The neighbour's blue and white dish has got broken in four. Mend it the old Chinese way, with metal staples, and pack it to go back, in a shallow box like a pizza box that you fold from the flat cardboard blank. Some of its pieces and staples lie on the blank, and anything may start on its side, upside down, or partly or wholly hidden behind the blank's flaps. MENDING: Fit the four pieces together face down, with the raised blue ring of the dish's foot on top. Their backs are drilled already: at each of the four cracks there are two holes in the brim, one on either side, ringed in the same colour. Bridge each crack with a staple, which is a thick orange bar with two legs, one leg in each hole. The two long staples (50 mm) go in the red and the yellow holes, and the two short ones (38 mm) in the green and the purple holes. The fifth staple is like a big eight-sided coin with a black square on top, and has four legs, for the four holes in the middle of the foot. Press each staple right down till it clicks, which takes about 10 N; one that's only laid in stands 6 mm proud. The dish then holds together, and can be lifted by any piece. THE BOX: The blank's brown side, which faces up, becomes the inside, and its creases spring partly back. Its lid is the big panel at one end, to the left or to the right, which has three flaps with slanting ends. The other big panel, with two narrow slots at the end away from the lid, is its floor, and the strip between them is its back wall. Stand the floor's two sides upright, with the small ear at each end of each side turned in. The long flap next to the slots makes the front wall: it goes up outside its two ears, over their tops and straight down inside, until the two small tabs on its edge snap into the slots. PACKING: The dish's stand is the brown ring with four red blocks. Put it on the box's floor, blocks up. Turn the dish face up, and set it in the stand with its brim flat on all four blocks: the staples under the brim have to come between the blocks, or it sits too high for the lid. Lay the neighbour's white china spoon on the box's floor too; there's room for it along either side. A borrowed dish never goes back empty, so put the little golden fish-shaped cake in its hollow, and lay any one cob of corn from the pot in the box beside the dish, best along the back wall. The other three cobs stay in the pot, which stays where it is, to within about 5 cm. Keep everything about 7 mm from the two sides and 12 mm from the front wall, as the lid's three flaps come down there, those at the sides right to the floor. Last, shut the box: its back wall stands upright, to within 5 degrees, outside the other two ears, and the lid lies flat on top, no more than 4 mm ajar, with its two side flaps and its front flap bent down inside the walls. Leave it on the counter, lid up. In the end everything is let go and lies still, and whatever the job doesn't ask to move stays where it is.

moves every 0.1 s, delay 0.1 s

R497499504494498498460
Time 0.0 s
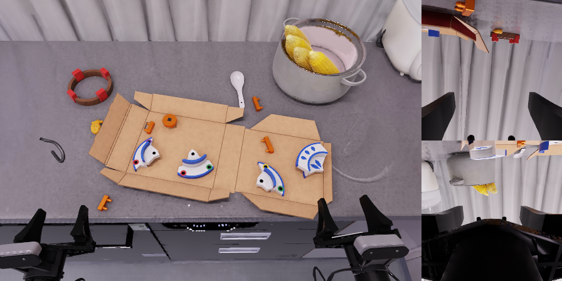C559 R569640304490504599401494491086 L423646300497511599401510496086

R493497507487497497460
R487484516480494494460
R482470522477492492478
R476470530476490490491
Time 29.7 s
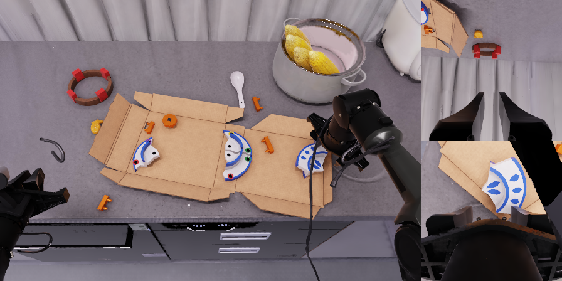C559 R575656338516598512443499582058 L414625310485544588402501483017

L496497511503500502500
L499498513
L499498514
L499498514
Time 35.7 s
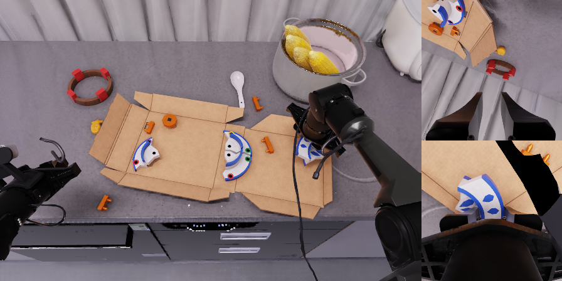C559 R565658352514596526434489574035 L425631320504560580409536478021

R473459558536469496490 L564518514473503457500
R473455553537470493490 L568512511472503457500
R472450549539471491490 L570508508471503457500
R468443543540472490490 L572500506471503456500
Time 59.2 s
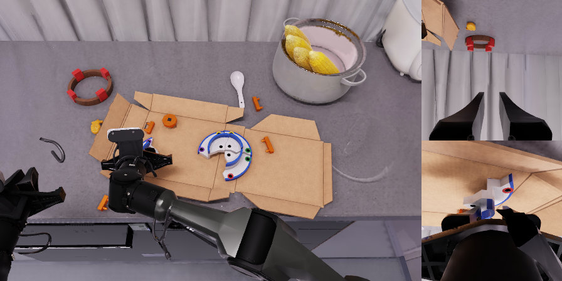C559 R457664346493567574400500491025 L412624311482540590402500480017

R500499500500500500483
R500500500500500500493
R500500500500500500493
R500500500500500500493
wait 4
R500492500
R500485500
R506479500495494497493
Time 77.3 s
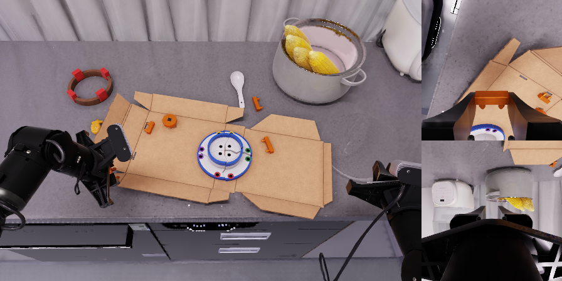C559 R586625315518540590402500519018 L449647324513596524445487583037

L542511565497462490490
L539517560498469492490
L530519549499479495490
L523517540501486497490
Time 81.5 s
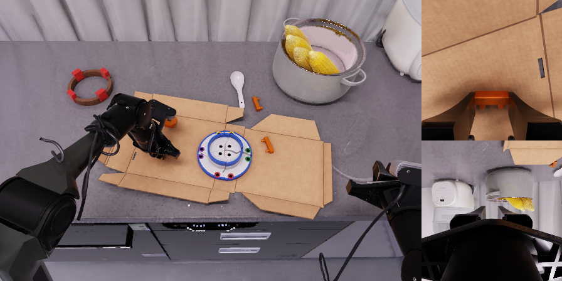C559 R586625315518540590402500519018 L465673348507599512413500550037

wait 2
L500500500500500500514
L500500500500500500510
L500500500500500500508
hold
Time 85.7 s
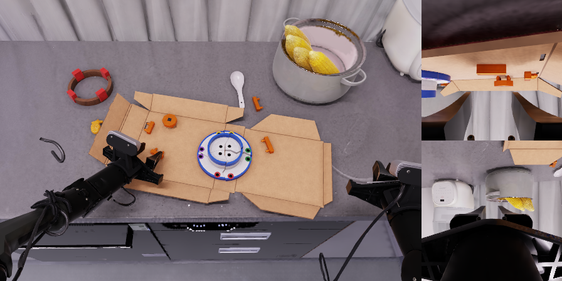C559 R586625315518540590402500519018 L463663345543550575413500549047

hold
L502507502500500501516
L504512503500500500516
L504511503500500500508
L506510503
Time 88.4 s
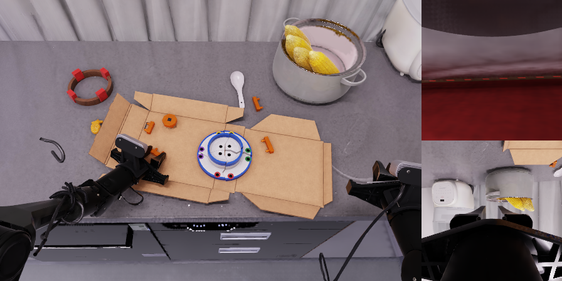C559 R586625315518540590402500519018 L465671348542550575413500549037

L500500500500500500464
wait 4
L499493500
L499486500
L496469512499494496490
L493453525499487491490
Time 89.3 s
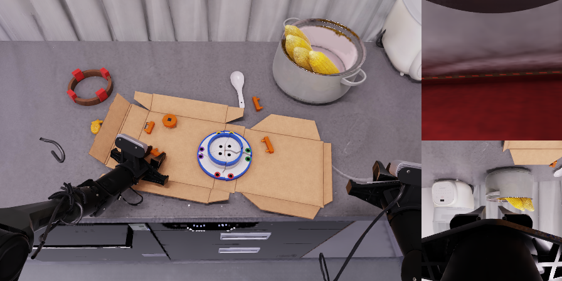C559 R586625315518540590402500519018 L465669348542551575413501549037

L488445541494476481490
L485445550488468474490
L486457546481464468490
L489468538477464465490
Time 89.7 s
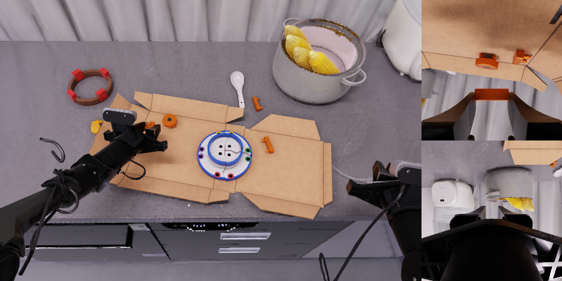C559 R586625315518540590402500519018 L461653361532548582405521524037

L498485524472467464490
L504493515470470464490
L513497505468473464490
L519497499467476465490
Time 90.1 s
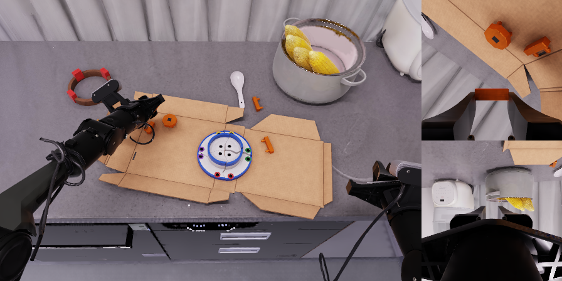C559 R586625315518540590402500519018 L460648371522561576421557478037

L528497490465479465490
L533497483464481466490
L537498474463484469490
L538499468462486472490
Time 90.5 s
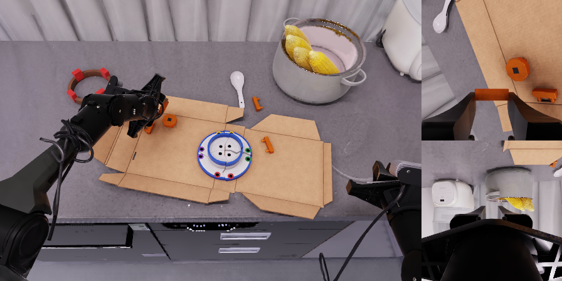C559 R586625315518540590402500519018 L469649370531575558457566438037

L536498464463490476490
L534497461464492479490
L530496460467495483490
L527496459469496485490
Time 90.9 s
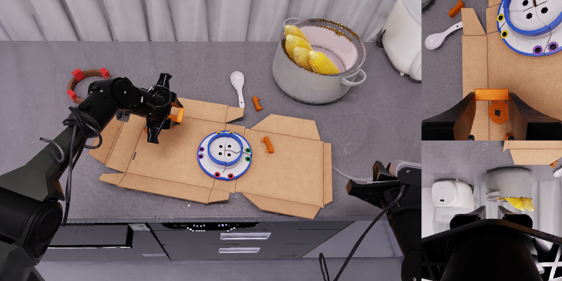C559 R586625315518540590402500519018 L480650363545582536483547414037

L521498460472498489490
L517500461474499491490
L512500465478501494490
L510499468482502495490
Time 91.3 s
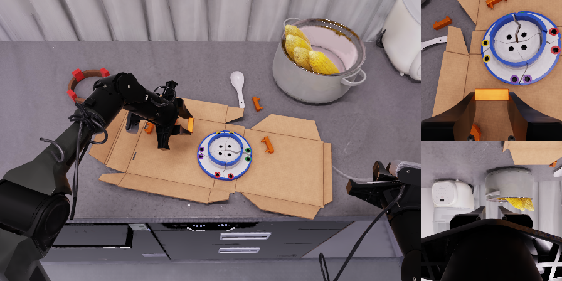C559 R586625315518540590402500519018 L486651355553583519492527404037

L507496474486502496490
L505494477489503497490
L504494480491503498490
L504493482492503498490
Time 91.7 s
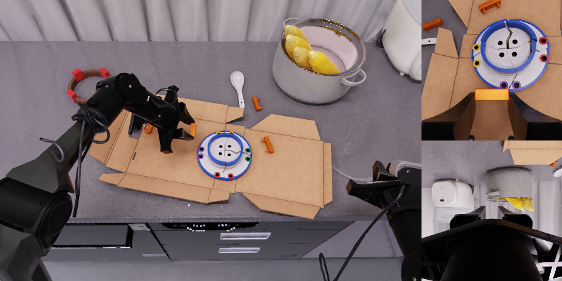C559 R586625315518540590402500519018 L488652353555583513494520402037

L505498483491503500490
L506503484489503501490
L507510483487503502490
L505514482486503504490
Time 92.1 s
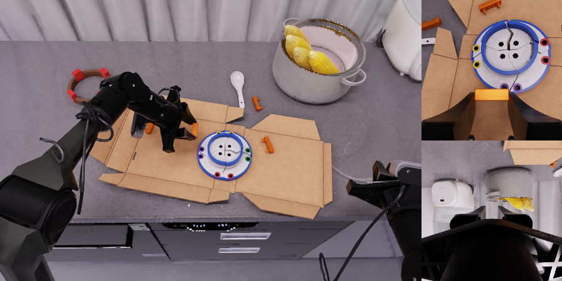C559 R586625315518540590402500519018 L489654353554583511494517402037

L504518479486503504490
L503520476485503504490
L503519477487503503490
L504517478489503502490
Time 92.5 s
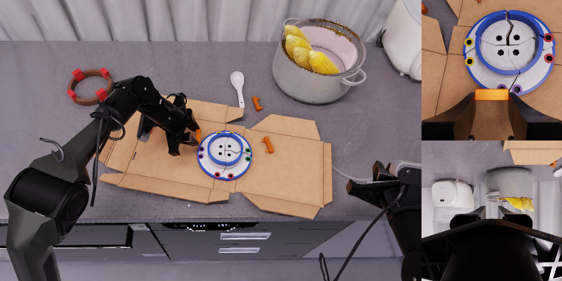C559 R586625315518540590402500519018 L491662353551586506494510401037

L504513479491503501490
L504510480492503500490
L502503481493503499490
L501498482493503499490
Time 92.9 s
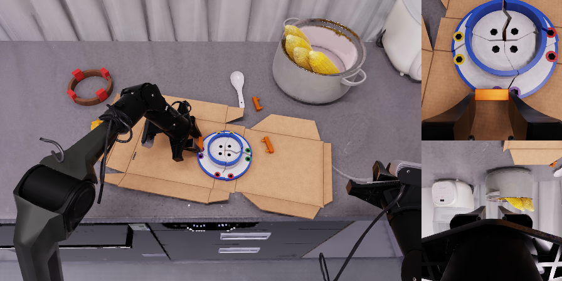C559 R586625315518540590402500519018 L492668352549587503494507400037

L501495481493503499490
L500495481493502499490
L500495481493503499490
L500495481493503499490
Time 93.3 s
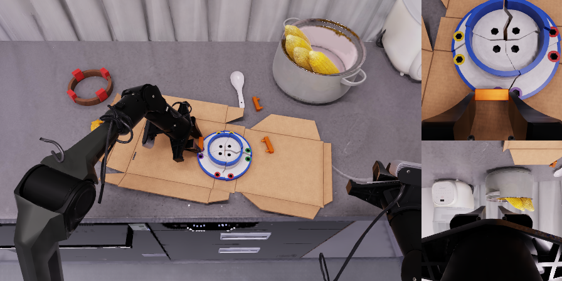C559 R586625315518540590402500519018 L492668352549587503494507400037

L500495482494503500490
L499495484494503500490
L499496487495502500490
L500496493
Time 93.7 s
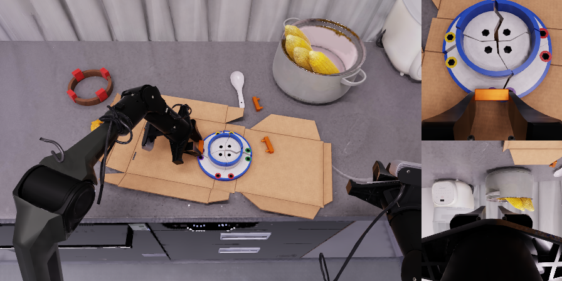C559 R586625315518540590402500519018 L492668349550587499492503400037

L500496498
L500498500
hold
hold
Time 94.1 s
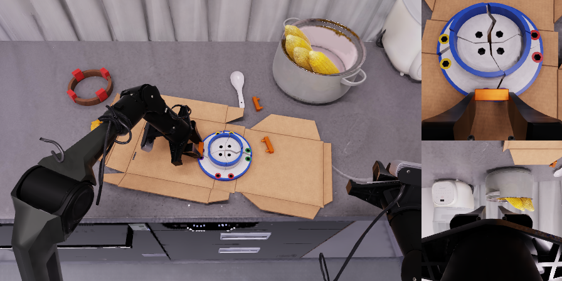C559 R586625315518540590402500519018 L492667347550587497492501400037

hold
L500500500
L501501500
L501501499
L501501499
L501501499
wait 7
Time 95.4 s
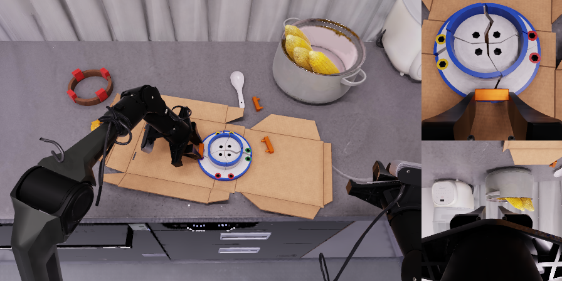C559 R586625315518540590402500519018 L492668347550587496492501400037

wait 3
L500501500
L500502500
L500503500501500500490
L500505500
L500505500
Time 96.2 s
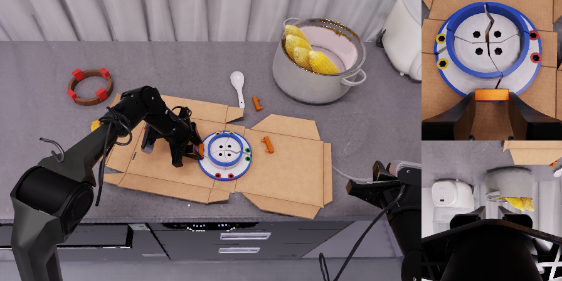C559 R586625315518540590402500519018 L492668347550587497492501400037

L500505501
L499504501
L499504500
L499503500
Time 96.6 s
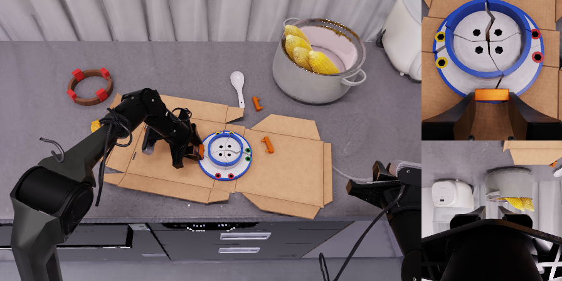C559 R586625315518540590402500519018 L492669347550587497493501400037

L499502500
hold
hold
hold
hold
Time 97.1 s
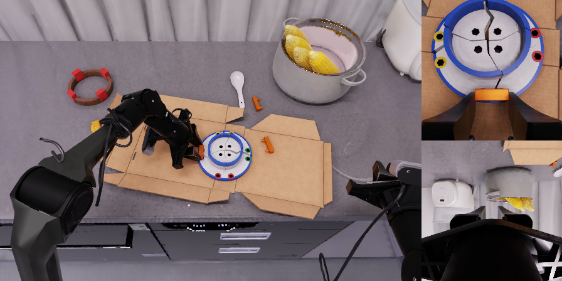C559 R586625315518540590402500519018 L492670347550587497492502400037

L497505500500500502490
L495508499500501503490
L493514498499501505490
L491520496498502506490
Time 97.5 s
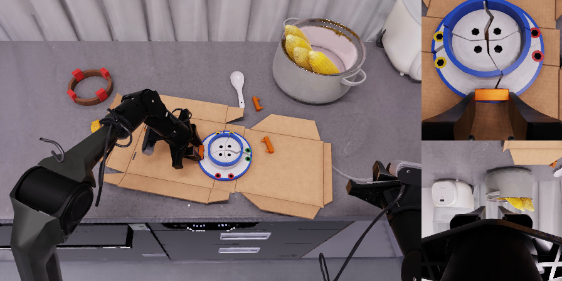C559 R586625315518540590402500519018 L492670347550587498492502400037

L489526495497502507490
L487531493495503508490
L485536492494503509490
L482542490493504511490
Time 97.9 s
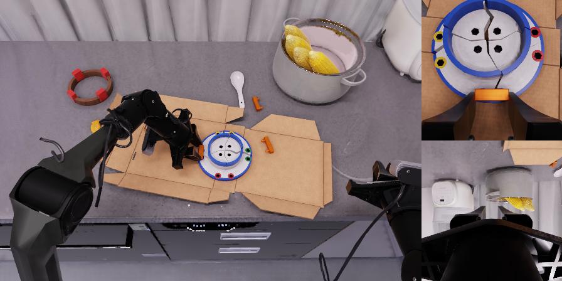C559 R586625315518540590402500519018 L492670347550587498492503400037

L481547489492504512490
L480547488491504512490
L481547488491504512490
L480547488491504512490
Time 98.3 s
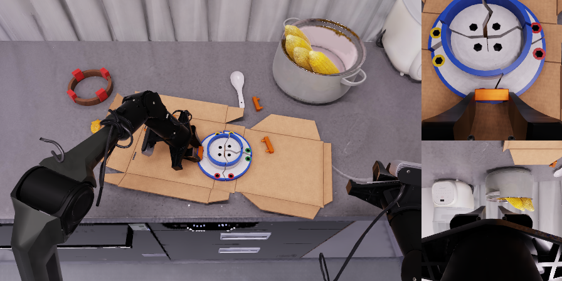C559 R586625315518540590402500519018 L492671347548587498491502400037

L481547488491504512490
L481547488491504512490
L483538491493503510490
L486529494495501507490
L490520497496501504490
L494511500498500502490
L498505501500500500490
L501498504501499498490
L501499503
L500500503
L499500503
L499500503
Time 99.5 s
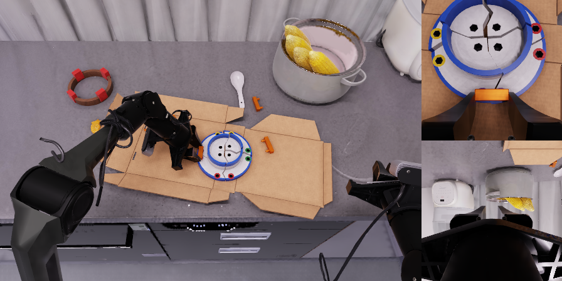C559 R586625315518540590402500519018 L492671347549587498491502400037

L499500502
L499500502
L499500502
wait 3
R493485514499496500517 L500500501500499500514
R487470529498492500517 L500500501500500500510
R475480548489487502509 L499498501500500500508
R468499559481485503500 L499496500
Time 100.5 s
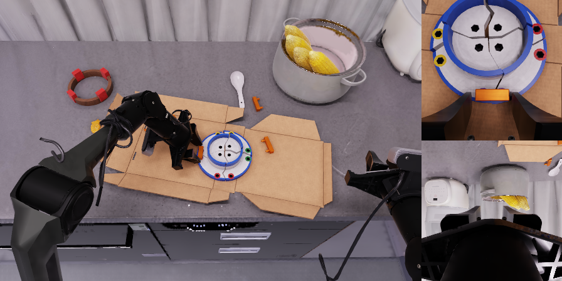C559 R583621321512543590401500513033 L492671347549587498492503400047

R459524561475484503500 L493486501502501501500
R455536557473484501500 L487475501505502501500
R452544550474485499500 L466461501516506505500
R450543543476486498500 L447452502527511508500
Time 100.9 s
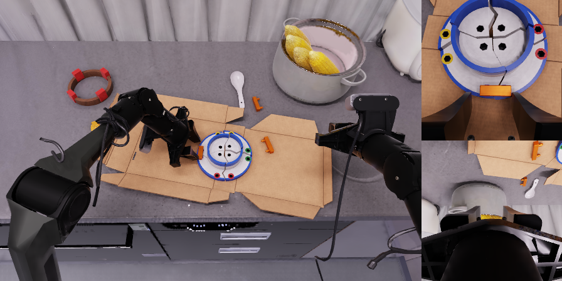C559 R569630342495567574400498495034 L490667348550587502492507401047

R450546533478487497500 L433450499534515513500
R451548526478488496500 L428454497538516516500
R457545514481490495500 L426458492538516520500
R463541506483491495500 L425461489539516523500
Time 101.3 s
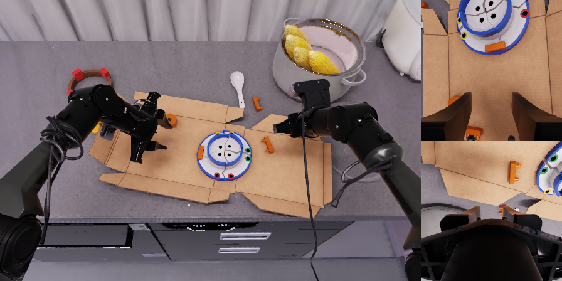C559 R552649355488585551402498480034 L470649347542587525475538411047

R473531497487493496500 L425465484538516528500
R481522493489495496500 L425467481538516532500
R491510489492497497500 L427471476537515537500
R497501487495498497500 L429474473536515540500
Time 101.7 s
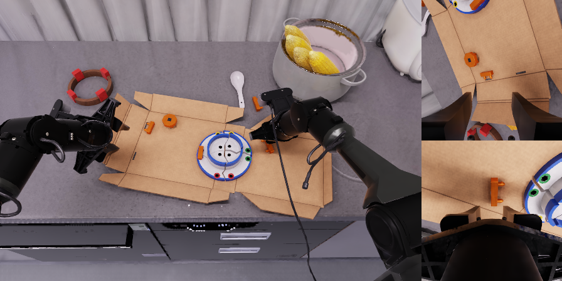C559 R542665358488593536404498473034 L446636338527581553448558438047

R502492488497499498500 L434478470533513544500
R505487489 L438481470531512547500
R505485490 L444485469528510550500
R505485490 L448487469526509552500
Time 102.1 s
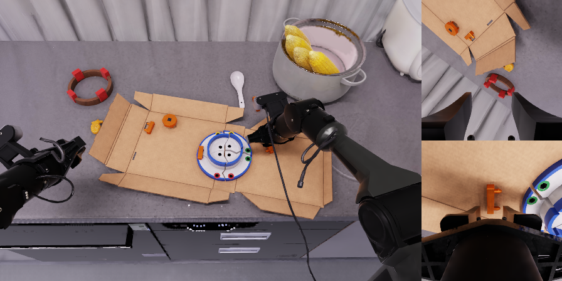C559 R541668357489594533404499472034 L427628322505565576418546466047

R504484490 L458490475521506548500
R504484490 L466491482517505543500
R503485490 L479492496511503529500
R503484490 L487492506507502518500
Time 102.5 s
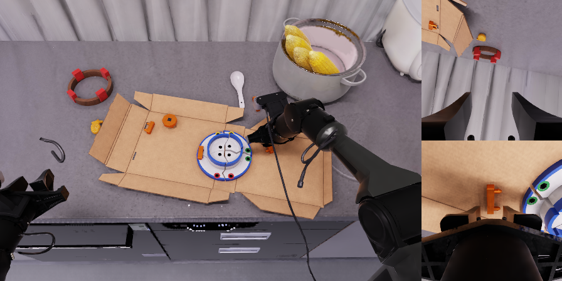C559 R541668356489594532404499472034 L414626308485544588402507479047

R503486492 L493492513504501510500
R502489495 L495493514503501507500
R501494497 L496493514503501506500
R501498499 L496493514503501506500
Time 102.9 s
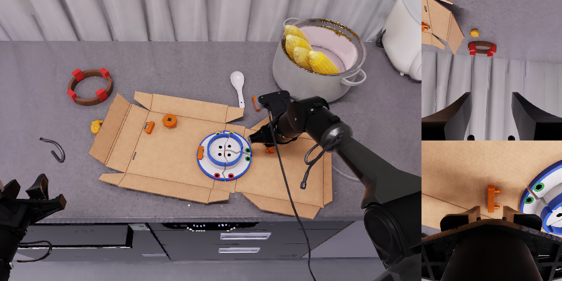C559 R542664355490594532404499472034 L413626308483542589402504480047

L497494513502501505500
L498495510502501503500
L500496507
L500496503
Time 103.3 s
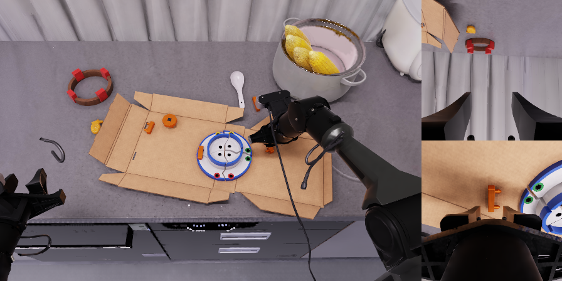C559 R542664354490594532404499472034 L412625311482540590402500481047

L500497501
hold
hold
hold
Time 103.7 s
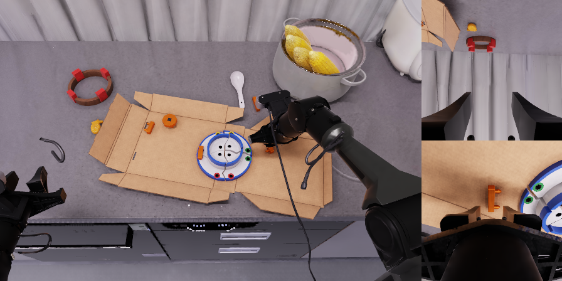C559 R542664354490594532404499472034 L413625311483540590402500481047

hold
hold
hold
hold
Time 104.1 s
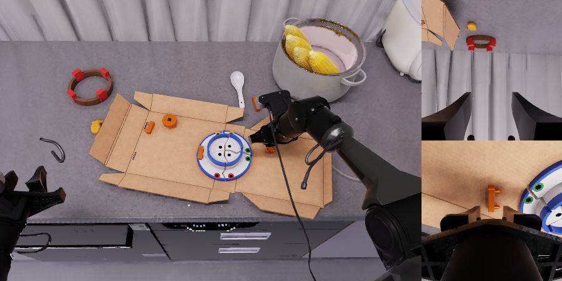C559 R542664354490594532404499472034 L413624311483540590402500481047

hold
R499507501
R499512502
R499512502
R500515501
R500516500
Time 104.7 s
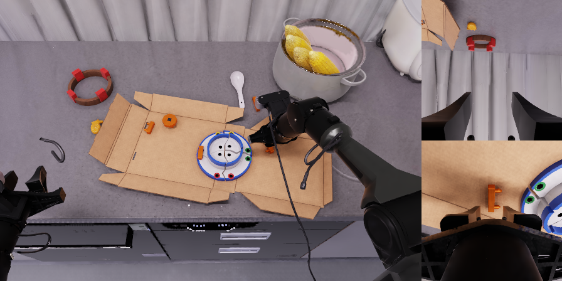C559 R542666355490594533404499472034 L413624311483540590402500481047

R500516501
R500515501
R500514500
R500513500
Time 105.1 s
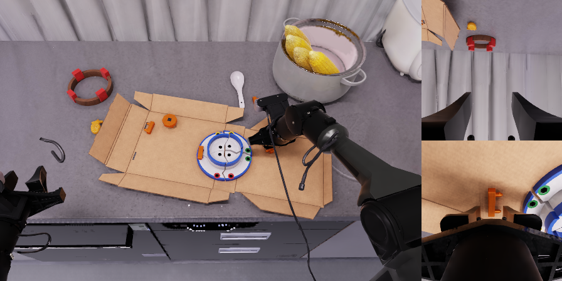C559 R542669356490594533404499472034 L413624311483540590402500481047

R500513500
R500511500
R500508499
R500506498
